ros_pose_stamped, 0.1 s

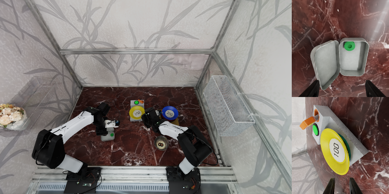R 351 -58 91, 61 43 -67, -55 -38 -75, 24. L 257 214 86, 6 4 -100, -98 -18 -6, 69. Camera -107 -85 905, 63 1 -78, 1 -100 -1
right_pose: {position: {x: 0.3510, y: -0.0575, z: 0.0910}, orientation: {x: -0.809, y: 0.422, z: -0.184, w: 0.365}}
right_gripper: {position: 0.0244}
left_pose: {position: {x: 0.2567, y: 0.2139, z: 0.0859}, orientation: {x: -0.769, y: 0.638, z: -0.008, w: 0.034}}
left_gripper: {position: 0.0690}

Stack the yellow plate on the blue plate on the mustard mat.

right_pose: {position: {x: 0.3510, y: -0.0575, z: 0.0910}, orientation: {x: -0.810, y: 0.421, z: -0.184, w: 0.365}}
right_gripper: {position: 0.0249}
left_pose: {position: {x: 0.2500, y: 0.2198, z: 0.0981}, orientation: {x: -0.767, y: 0.642, z: -0.003, w: 0.012}}
left_gripper: {position: 0.0703}
